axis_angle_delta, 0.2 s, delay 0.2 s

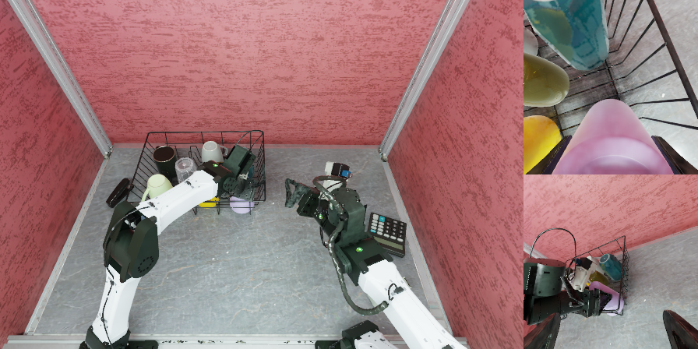R 341 -173 280, 90 35 -26, 18 -83 -53, 98. L 457 -1 113, 51 -15 -85, -31 -95 -2, 71. Camera -107 -58 879, 63 -1 -78, 0 -100 1

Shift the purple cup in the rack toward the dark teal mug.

right position: 0.0 0.0 0.0; gripper: 9.9
left position: 0.3 0.1 2.9; rotation: -0.72 -0.70 0.00 1.9; gripper: 2.9
